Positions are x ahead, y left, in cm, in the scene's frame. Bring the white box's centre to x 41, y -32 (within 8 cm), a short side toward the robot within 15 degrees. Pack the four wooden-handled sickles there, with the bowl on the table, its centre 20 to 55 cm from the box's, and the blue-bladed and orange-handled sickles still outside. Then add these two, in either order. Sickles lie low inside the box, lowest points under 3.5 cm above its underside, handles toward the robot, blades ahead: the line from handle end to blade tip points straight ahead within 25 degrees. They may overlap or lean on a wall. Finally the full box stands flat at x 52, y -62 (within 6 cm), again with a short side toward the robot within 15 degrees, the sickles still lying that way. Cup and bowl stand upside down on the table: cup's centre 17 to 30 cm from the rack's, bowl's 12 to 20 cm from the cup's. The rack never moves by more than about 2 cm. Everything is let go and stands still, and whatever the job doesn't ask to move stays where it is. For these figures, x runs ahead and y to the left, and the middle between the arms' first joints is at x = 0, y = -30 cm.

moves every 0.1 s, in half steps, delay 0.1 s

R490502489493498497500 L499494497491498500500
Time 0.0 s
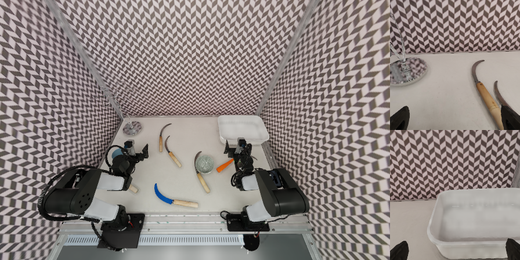C551 R561656360503503600600499497095 L415664360507513599600499493095

R479504479486496496500 L498486495485498499500
R463504461476492491493 L493472492474496499490
R449508449467490486493 L486468493465494499490
R445526439455488483491 L478482490453492498488
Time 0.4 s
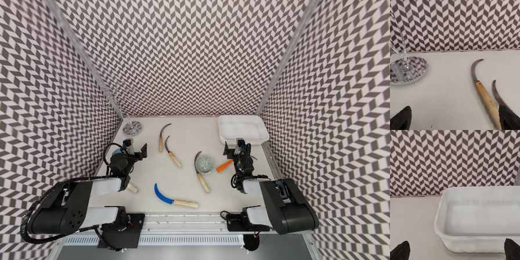C551 R555653356498507600600498502088 L415657359507517598600499493086

R445548434444490478494 L474508481440490496493
R447560433439492476492 L462528473431488496491
R449554434437492475495 L455530468431488496494
R455546430439492474492 L449526463434490495491
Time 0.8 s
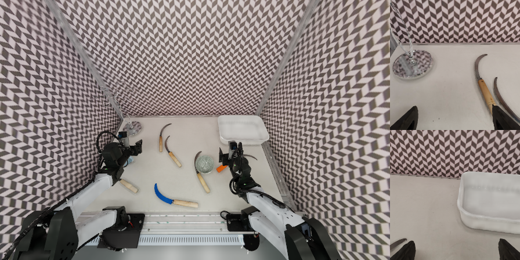C551 R543656345490529595599491513078 L410653359502540592600497499074

R459542428441494475494 L446518459436492494493
R459538423443496475492 L445514457438494495491
R459532423445496476495 L446516459438496495494
R463524423448498478492 L443520456438498495491
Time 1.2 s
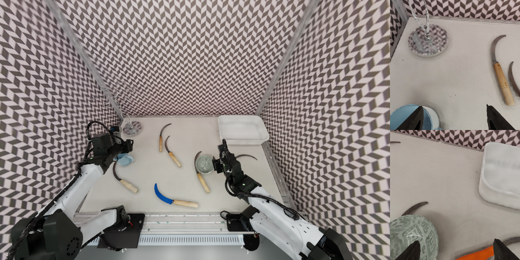C551 R532660334486555583595485526068 L399651356496562578600497508063

R465522424448498478495 L440520454441498494494
R465520424450498479492 L439514451443498493491
R463518423451498477495 L441510452443500493494
R463514423453498478492 L443508453444500491491
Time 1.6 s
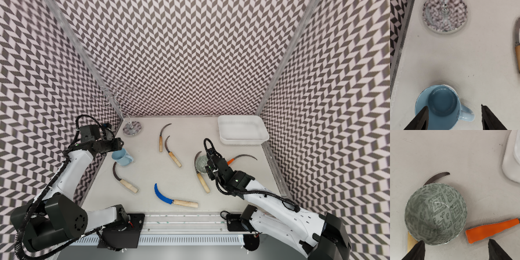C551 R522663323487575565591484538058 L386652352494581559599498514052

R463510423455496479495 L444508454444500491494
R482506445467500485500 L467510458459502494500
R487518452472500489495 L475514459463502494495
R488528459474500490495 L478516458467500495495
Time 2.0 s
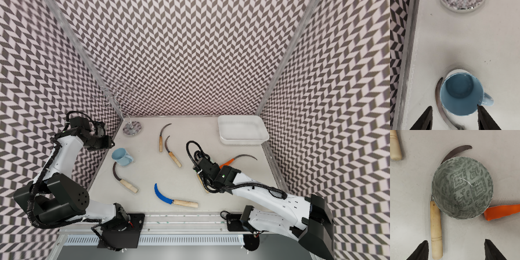C551 R517665314492586550588483544052 L378653348495591541599498515045

R478530461475498493500 L468512469470498497500
R475522468480498495500 L471510473475498497500
R481516480487500499500 L482516476481500498500
R486512487493500501500 L491518482486500498500
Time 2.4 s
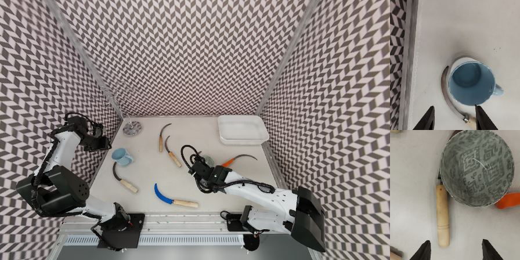C551 R515671309496591540587483547049 L374655346496595531599499516042

R490512493 L493520486489500499500
R491514496 L495524487490500498500
R494518495 L495526487490498498500
R496522494 L494530489492498498500
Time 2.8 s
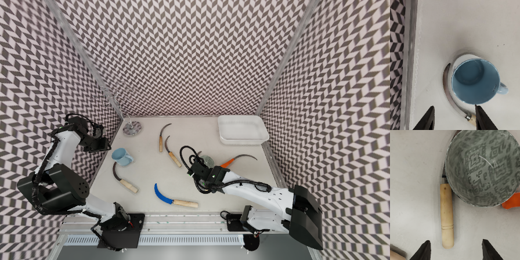C551 R514673309495592540587484547049 L374656345496596528599499516042

R494522495 L492530489492498498500
R494518495 L493524492494498499500
R494512495 L492518494
R495506496 L494512495
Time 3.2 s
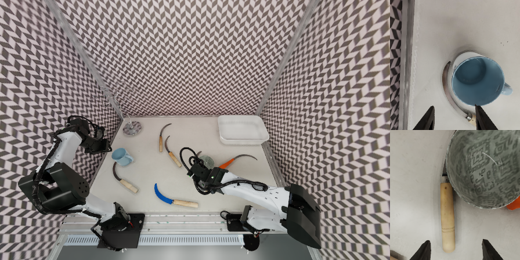C551 R513675309495592540587484547049 L373659344496596527599499516042

R497504496 L494510493
R498504495 L495510491
R499504493 L495512491
R501504494 L495512491
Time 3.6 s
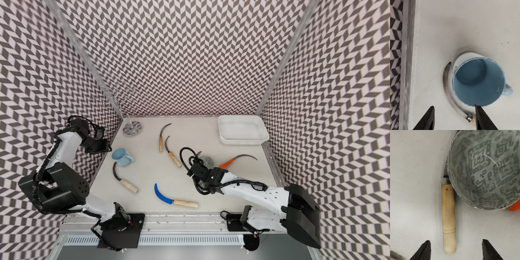C551 R513675309495592540587485547049 L373659345496596527599500516042

R501504494 L497512492
R501504494 L497510492
R501504494 L497510492
R501504494 L497510492
R501504494 L497510492
R501504494 L497510492
R502504496 L497510492
R504504497 L497508492
R503502499 L501504494
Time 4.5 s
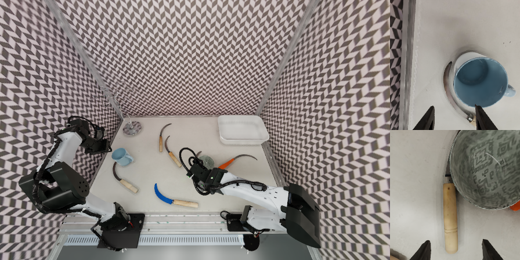C551 R513675309495592539587485547049 L372660344496597526599499517042

L502502496
L502500496
L504500497
L502500496
L502500496
L504500497
L502500496
L502500496
L502500496
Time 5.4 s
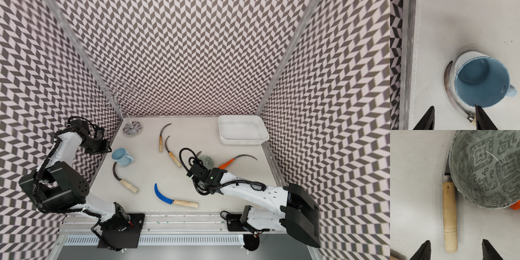C551 R513676308495592539587484547049 L372660344496597526599500517042

L504500497
L500520504
L497540512
L496564518
L493574523
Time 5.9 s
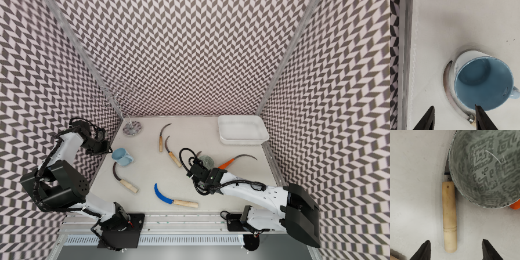C551 R513676308495592539587484547049 L372666344497597523599499517042

L493566523
L493552523507500503500
R497516501495500506500 L495542524509500504500
R496534503491500514500 L496540522509500504500
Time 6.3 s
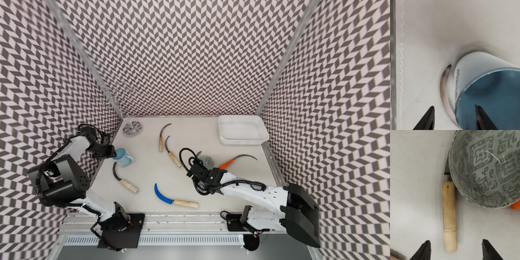C551 R513676308495592538587485547049 L372677344498598522599498517042

R493562506489500519500 L498526519507502503500
R489580508489498524500 L499512517507502503500
R480576510494494522500 L499498517507500503460
R472564513500494518500 L500496513505500503460
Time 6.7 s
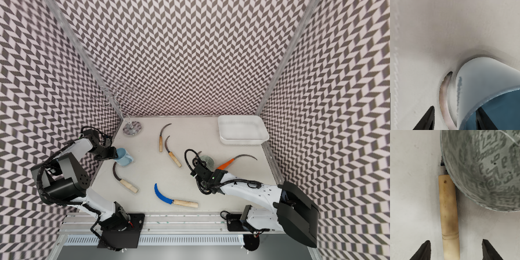C551 R515688308491595531589494545049 L371681345497597523599499517019

R467542518504494515500 L502496510504500502482
R472532518506494511500 L505496509504500500494
R480520515506494510500 L505496509504500500494
R487516509506494507500 L505496509504502500494
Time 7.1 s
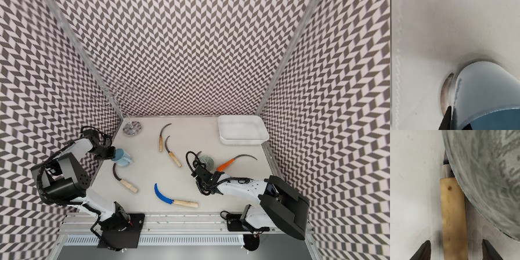C551 R512695309487594531589497546049 L371681345497597523599499517007

R492512507504496506500 L513474506
R493512506503496504500 L522452506
R496512505 L545434499504504500494
R497512505 L560416495506508501494
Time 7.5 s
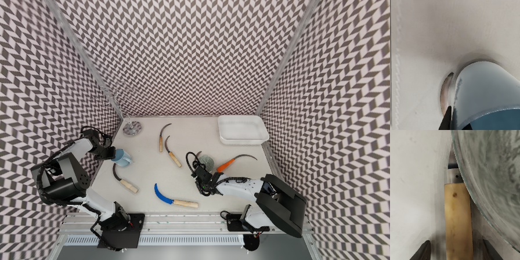C551 R511696309485594532588498547049 L372680344498598521599499517007

R499514502 L570406497508510502494
R502514501502496501460 L579426493508512502494
R504514500500496500460 L585452489506514501494
R510514498499498497470 L593472482504518500494
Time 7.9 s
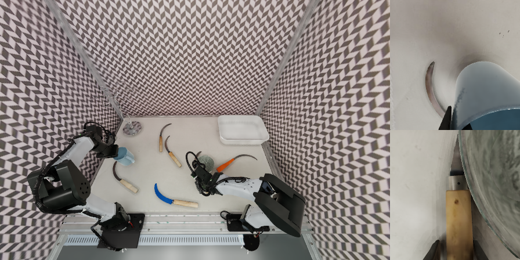C551 R510696310483593533588500547023 L383671344498597524600500508007

R511514496500498496478 L571484480503512499494
R511514496500498496478 L568484481503512499494
R511514496500498496478 L573482486504512500494
R512514497 L586484481506516501494
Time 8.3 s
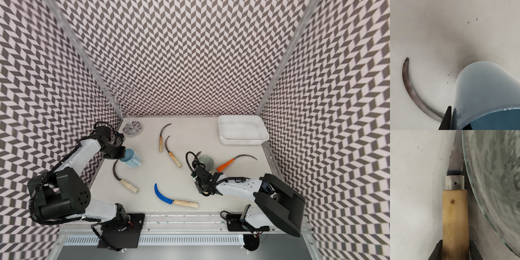C551 R510696310483593533588500547023 L395671340501598522600499499007

R512514499 L570482487507514499494
R512514499 L567482485507512499494
R512514497 L572482488507512499494
R512514497 L586486481507516499494
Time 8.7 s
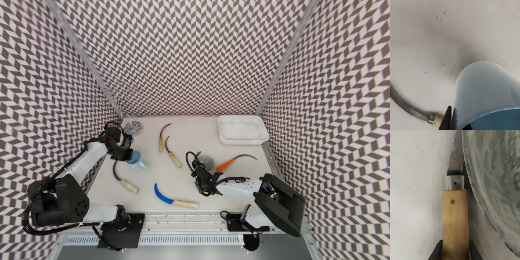C551 R510696310483593533588500547023 L406671337503598522599500489007

R512514499 L570484487507512499494
R510504498500494496490 L565486489507510499494
R506494496500490496490 L570488488507510499494
R504484495499486497490 L580492485507514499494
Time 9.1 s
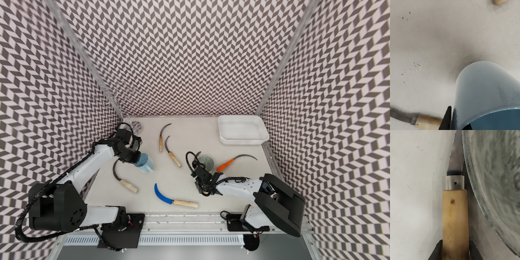C551 R510696310483593533588500548023 L418672334504598521598500479007

R495480496499474497490 L566512491508510497494
R485476495499462497490 L538532498509502495494
R469472496502450501490 L517536506509498495494
R458468496502442505490 L512530512511496496494
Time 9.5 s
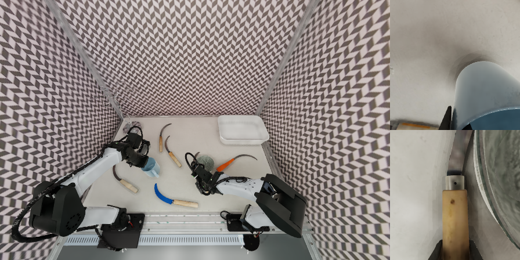C551 R510695309483594529581497558023 L426678330506598519596499472007

R452468499502438505490 L510520520512498497494
R446464501504438506490 L510520520511498496494
R444464502503438508490 L509510518508498497494
R446468501504436506490 L508504515508498497494
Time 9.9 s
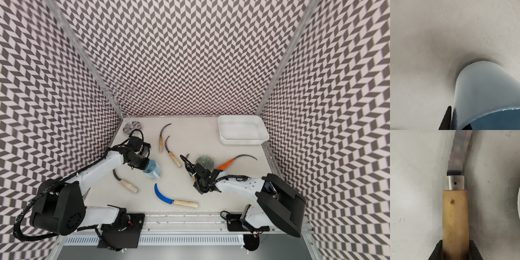C551 R504692308475594522562498578023 L426681331507598521596499473007

R450472499502438505490 L508504515508498497528
R451474497502438505490 L508504515508498497528
R458494496502448505490 L509502513505498498520
R467516495501460507490 L508496511
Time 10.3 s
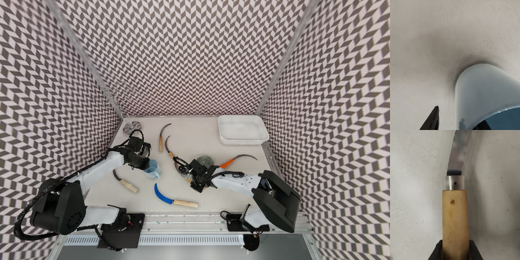C551 R499690308470594514540498592023 L426682332507597522596499473034

R478530496501472507490 L507470508
R485536495499482506490 L506444507
R492528494499488506490 L506414507505498498500
R493514497500492504490 L506394505507498499500
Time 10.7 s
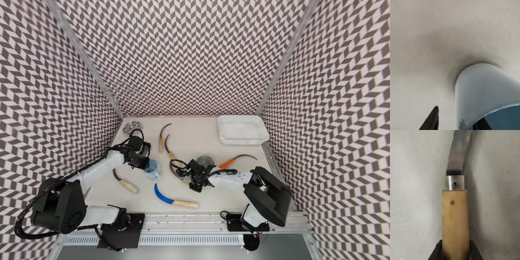C551 R498696307470595511532499595023 L426678332507597521596499473034

R485496504503492508490 L505386498505498498500
R488494503503494508490 L502414490
R488494503503494508514 L501424485
R488494503503494508513 L498426481497496496500
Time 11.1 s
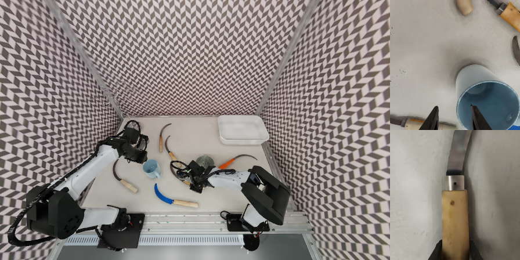C551 R497696307470595511531499595023 L426665334507597524596500473034

R488494503501494507512 L493414486501496494500
R490496502501496507500 L492410489503494493500
R492474503501496507500 L478434485504490486506
R492450503501496507500 L468454483505488480506
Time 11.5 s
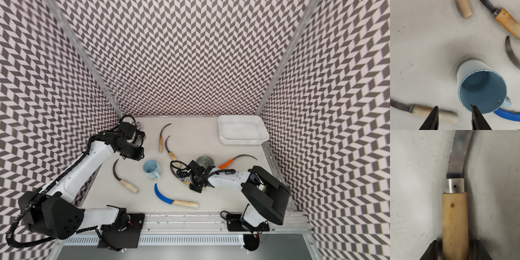C551 R497696307469594511531499595035 L424655334508597525597498477037

R492420503501496507500 L466468482506488478507
R488394503503494508500 L476474486506490478500
R490390502501494507500 L486480487506494478500
R493398497498494504500 L488484488506496478500
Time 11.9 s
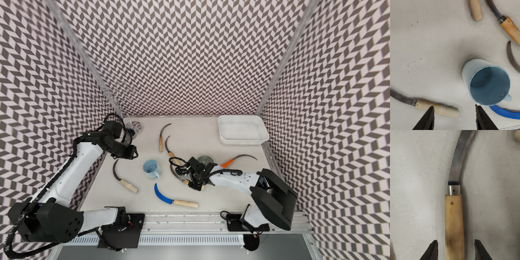C551 R495683309466593513531497595035 L417652333513595527599490486043

R494406493496494500500 L485484489508496479500
R493406492496494500500 L485482491508496479500
R496430489497494501500 L495482491508498484500
R476442491496494503500 L497482492508498484508
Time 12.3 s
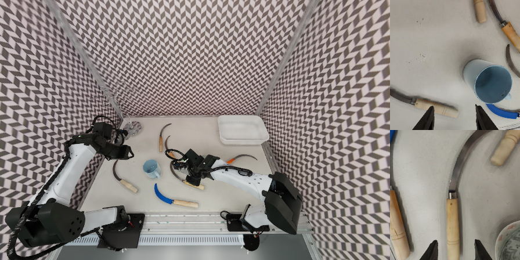C551 R493670311466593513531498595035 L411652332519594529598483492043

R454450494496492503500 L495482491509498482508
R428444502499492506500 L486482491509494480500
R444462502497494505500 L494482493508498484500
R445478503498496504500 L499482493509500485505
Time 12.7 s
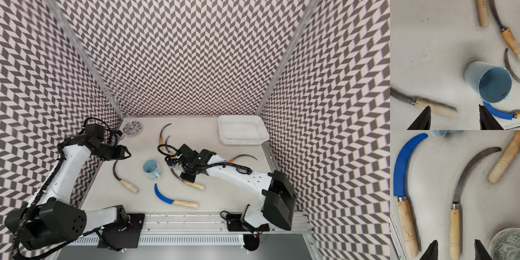C551 R484662311464592513527497596035 L407651332523592532597476497050

R438484504496496503500 L498480495510498483505
R416480509497496505500 L487480494509494482500
R434480509499496506500 L496482494508498484500
R436480510499496506500 L498482495508500484500
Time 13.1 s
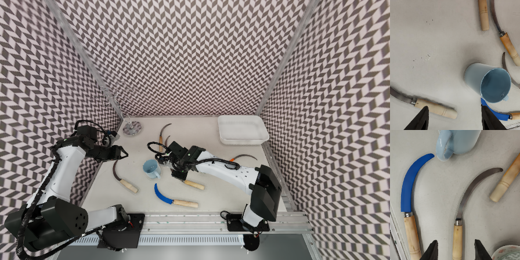C551 R474661313463592511525498597035 L404651331527590535596471502055

R431478510499496506500 L497482496509498482500
R413476512500494509500 L488482497509496482500
R433484506499496506500 L496484498508498484500
R438484504499496506500 L497484501508498484508
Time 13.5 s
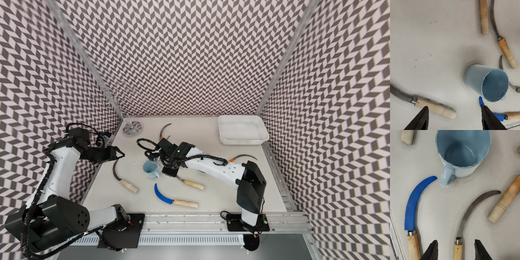C551 R463658316460591511523498597035 L400650331530587538594465505055

R432482508497496505500 L496482500509498482508
R414476513499494506500 L488480501509496482500
R433484506499496506500 L495480502508498484500
R440490501498494504500 L500478504509500486500
